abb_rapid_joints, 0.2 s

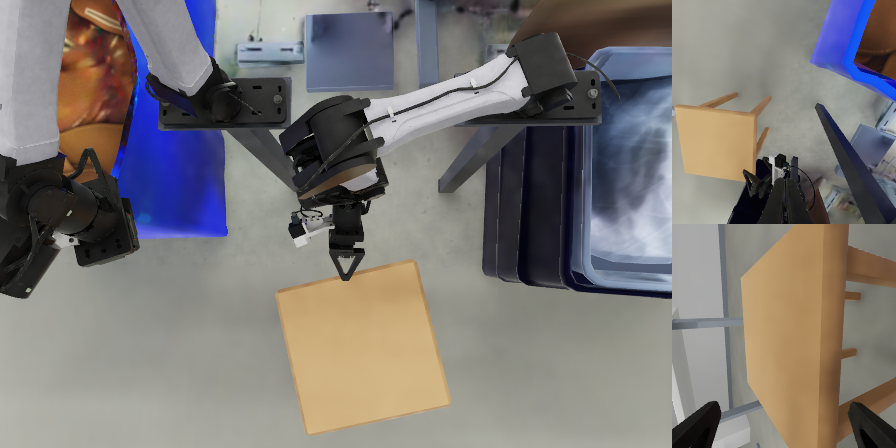R joints 109 178 67 56 -53 32, -247 57 -256, -87 7 -49, 49 10 -86, 92. L joints 152 75 48 -54 2 43, -208 342 83, -12 9 -99, 94 33 -8, 3. Camera -248 -2 711, 8 8 -99, 1 -100 -8
T_ROB_R: MoveAbsJ [109.4,177.6,67.4,55.6,-53.3,32.4], vmax, fine, tool0;
T_ROB_R: g_MoveTo 92.0;
T_ROB_L: MoveAbsJ [151.8,75.4,48.4,-53.9,2.0,42.8], vmax, fine, tool0;
T_ROB_L: g_MoveTo 2.5;

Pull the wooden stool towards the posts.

T_ROB_R: MoveAbsJ [109.0,189.2,77.4,63.5,-55.8,38.2], vmax, fine, tool0;
T_ROB_L: g_MoveTo 2.1;
